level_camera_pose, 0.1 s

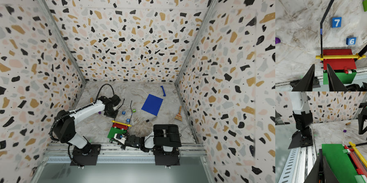R -141 789 189, -94 26 21, 22 1 98, 9. L -179 773 363, 4 100 5, 97 -2 -24, 31. Camera 872, 3 76 64, 100 -4 0
R465697297406526521522501598009 L455693341504600505597498476031

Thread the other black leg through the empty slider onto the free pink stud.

R465697297406526521522501598037 L456691342505600508597497477032
